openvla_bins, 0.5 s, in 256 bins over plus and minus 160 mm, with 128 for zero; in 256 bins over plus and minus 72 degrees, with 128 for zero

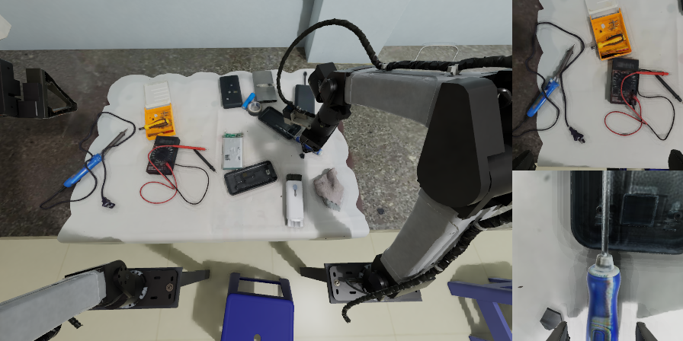R 165 -80 623, -9 37 92, 60 -72 35, 48. L -341 -101 318, -3 -6 100, 100 -2 2, 93. Camera 552, 0 -42 -91

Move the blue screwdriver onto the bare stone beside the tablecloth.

128 129 128 128 128 128 72 128 128 128 128 128 128 255
